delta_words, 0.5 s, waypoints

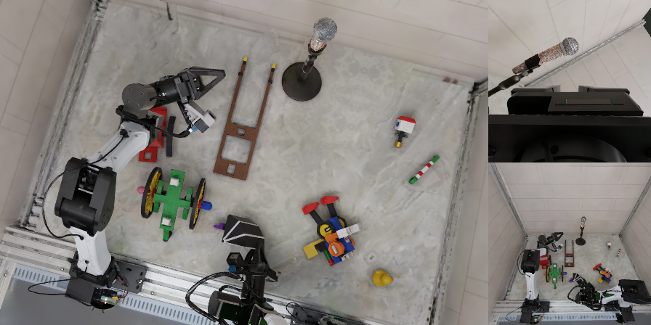R 40 1072 -75, 15 37 92, -85 52 -7, 3. L -56 879 318, 95 -19 23, -6 -87 -49, 20. Camera 1139, 0 99 13, 100 0 0

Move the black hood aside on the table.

R left 3 down 10 away 1 cw 1 tipleft 1 close 3 L right 1 up 1 tipaway 0 close 1
